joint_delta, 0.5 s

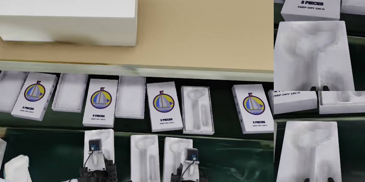R joints 83 69 25 -41 47 83, 143 -136 63, 74 -2 -67, -4 -100 -1, 22. L joints -80 73 29 -43 -48 -86, 155 133 71, 74 10 -67, 13 -99 0, 10. Camera -23 2 857, 48 3 -88, 5 -100 -1

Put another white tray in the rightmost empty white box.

R492558478578499497499 L505477495483508510497
